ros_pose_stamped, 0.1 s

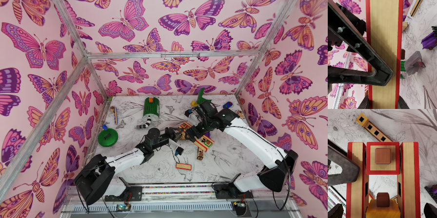R 256 -83 219, 21 37 -91, 65 -74 -16, 93. L 265 -24 213, 44 -89 -12, -18 4 -98, 31. Camera -105 73 888, 62 0 -78, -2 -100 -1
right_pose: {position: {x: 0.2563, y: -0.0826, z: 0.2188}, orientation: {x: -0.919, y: -0.329, z: -0.163, w: 0.143}}
right_gripper: {position: 0.0935}
left_pose: {position: {x: 0.2648, y: -0.0236, z: 0.2134}, orientation: {x: -0.223, y: 0.713, z: -0.657, w: 0.102}}
left_gripper: {position: 0.0311}

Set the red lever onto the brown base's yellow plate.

right_pose: {position: {x: 0.2561, y: -0.0805, z: 0.2151}, orientation: {x: -0.920, y: -0.330, z: -0.157, w: 0.144}}
right_gripper: {position: 0.0941}
left_pose: {position: {x: 0.2649, y: -0.0235, z: 0.2133}, orientation: {x: -0.224, y: 0.713, z: -0.656, w: 0.103}}
left_gripper: {position: 0.0000}
